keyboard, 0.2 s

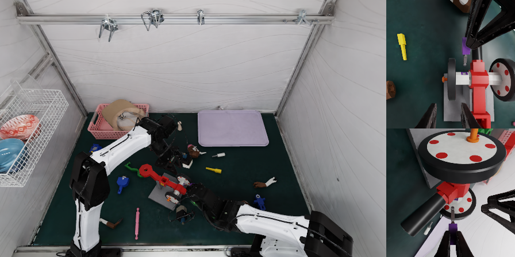R 4 773 350, -37 57 73, -58 -76 29, 10. L -64 756 423, 44 87 -21, -44 1 -90, 29. Camera 900, 0 76 65, 100 0 0

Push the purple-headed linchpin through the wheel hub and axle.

R> x10 L> f1 s1 x1
